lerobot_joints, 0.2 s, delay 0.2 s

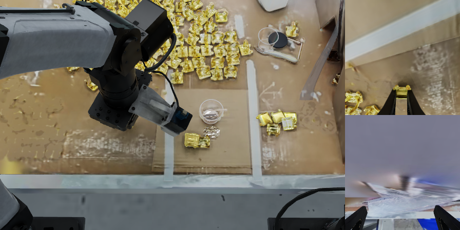R joints -97 93 82 -87 -55 -103, 105 -529 240, 83 -2 -56, -1 -100 4, 94. L joints -37 98 52 -44 0 76, 214 87 18, 1 0 -100, -91 41 -1, 17. Camera -114 0 721, 43 1 -90, 1 -100 -1
{"right_j1.pos": -97.4, "right_j2.pos": 93.3, "right_j3.pos": 81.7, "right_j4.pos": -86.8, "right_j5.pos": -55.4, "right_j6.pos": -102.8, "right_grip.pos": 100, "left_j1.pos": -37.3, "left_j2.pos": 97.8, "left_j3.pos": 51.5, "left_j4.pos": -43.5, "left_j5.pos": -0.1, "left_j6.pos": 76.4, "left_grip.pos": 18}

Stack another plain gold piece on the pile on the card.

{"right_j1.pos": -97.4, "right_j2.pos": 93.3, "right_j3.pos": 81.7, "right_j4.pos": -86.8, "right_j5.pos": -55.4, "right_j6.pos": -102.8, "right_grip.pos": 100, "left_j1.pos": -46.1, "left_j2.pos": 97.2, "left_j3.pos": 61.9, "left_j4.pos": -55.1, "left_j5.pos": 0.1, "left_j6.pos": 55.6, "left_grip.pos": 11}
